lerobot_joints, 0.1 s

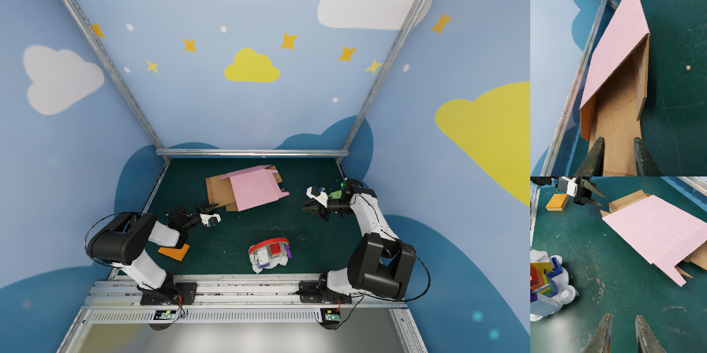R joints -16 87 65 -67 -58 -88, 288 -243 179, 26 81 -53, 95 -31 0, 20. L joints -6 102 18 64 40 72, 342 167 69, 67 -70 -25, -52 -20 -83, 26. Camera -52 -56 800, 63 -2 -78, -1 -100 2
{"right_j1.pos": -15.8, "right_j2.pos": 86.8, "right_j3.pos": 64.7, "right_j4.pos": -66.7, "right_j5.pos": -57.8, "right_j6.pos": -88.1, "right_grip.pos": 22, "left_j1.pos": -5.7, "left_j2.pos": 101.7, "left_j3.pos": 18.3, "left_j4.pos": 64.1, "left_j5.pos": 39.8, "left_j6.pos": 71.7, "left_grip.pos": 29}

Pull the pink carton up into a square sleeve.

{"right_j1.pos": -15.8, "right_j2.pos": 86.8, "right_j3.pos": 64.7, "right_j4.pos": -66.7, "right_j5.pos": -57.8, "right_j6.pos": -88.1, "right_grip.pos": 22, "left_j1.pos": -5.5, "left_j2.pos": 102.7, "left_j3.pos": 18.2, "left_j4.pos": 62.7, "left_j5.pos": 41.0, "left_j6.pos": 72.3, "left_grip.pos": 29}
